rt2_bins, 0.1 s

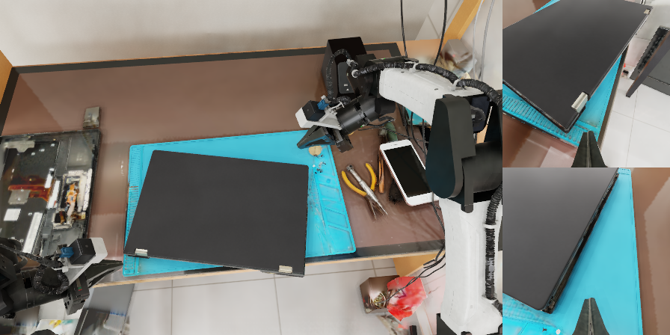R 418 -113 56, -16 79 -59, 97 24 6, 0. L 171 253 54, 37 -77 -52, -90 -43 -1, 0. Camera -3 13 718, 49 -2 -87, -4 -100 0

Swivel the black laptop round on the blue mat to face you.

0 128 128 128 128 128 128 255 128 128 128 128 127 128 254
